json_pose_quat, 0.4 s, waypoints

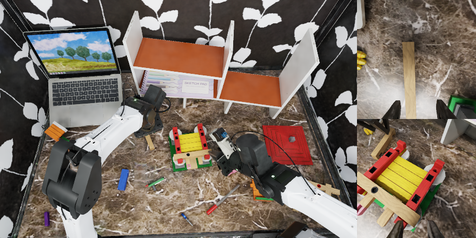R 286 -95 124, 59 50 -64, 64 -77 -1, 30. L 401 139 74, 29 6 -96, 34 -94 4, 44. Camera 22 40 818, 49 -2 -87, -3 -100 1
{"right": {"position": [0.286, -0.095, 0.124], "rotation": [0.149, -0.851, -0.308, -0.398], "gripper": 0.030}, "left": {"position": [0.401, 0.139, 0.074], "rotation": [0.004, -0.973, -0.176, -0.148], "gripper": 0.044}}

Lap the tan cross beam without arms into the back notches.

{"right": {"position": [0.285, -0.095, 0.123], "rotation": [0.145, -0.850, -0.311, -0.400], "gripper": 0.031}, "left": {"position": [0.394, 0.148, 0.058], "rotation": [0.021, -0.975, -0.181, -0.126]}}
